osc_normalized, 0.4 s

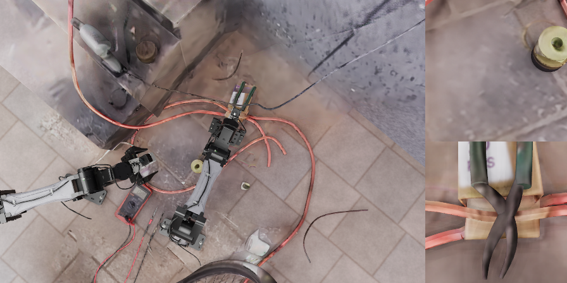R 510 -235 118, 59 0 -80, 0 -100 0, 91. L 246 -13 191, 53 -45 -72, -65 -76 0, 91. Camera 339 -234 1205, 7 3 -100, 41 -91 0

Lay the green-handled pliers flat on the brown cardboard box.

[0.006, -0.001, -0.004, 0.000, 0.000, 0.000, -0.97, 0.000, 0.000, 0.000, 0.000, 0.000, 0.000, -1.00]
